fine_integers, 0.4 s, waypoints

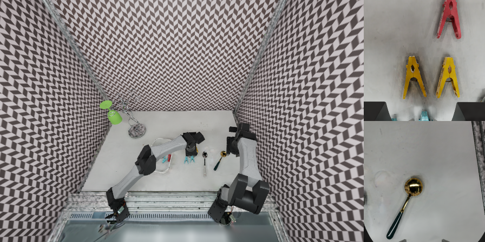R 229 -386 136, 29 -8 -95, -18 -98 3, 48. L 276 -143 17, 26 -9 -96, 1 -100 10, 24. Camera -113 -88 881, 64 2 -77, 0 -100 -2
22884,-38630,13608,30434,-2654,4604,4788,27568,-14280,1686,30175,316,3978,2402

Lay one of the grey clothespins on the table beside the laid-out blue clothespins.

22882,-38613,13581,30437,-2649,4597,4768,28066,-14588,7170,29303,304,4593,2458
